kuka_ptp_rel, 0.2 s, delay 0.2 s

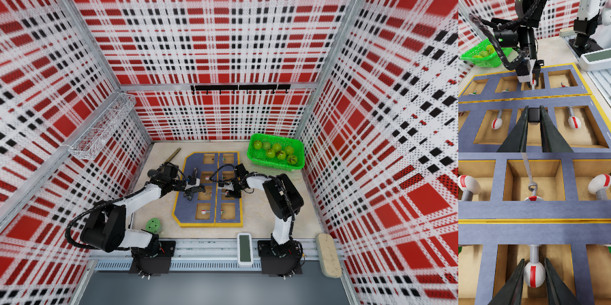R joints 28 106 56 -20 -33 -56, 282 -51 31, 0 62 -79, 100 -1 -1, 28. L joints -17 80 41 -10 59 58, 257 78 149, 8 -91 -40, -98 0 -19, 16. Camera -123 -76 892, 65 1 -76, 0 -100 -1

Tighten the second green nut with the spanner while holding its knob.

R: PTP_REL {A1 -0.66, A2 -1.55, A3 -1.14, A4 -0.76, A5 -2.28, A6 -1.80}
R: GRIP(42.2)
L: PTP_REL {A1 1.47, A2 2.42, A3 7.86, A4 -15.81, A5 1.95, A6 0.71}
L: GRIP(0.0)
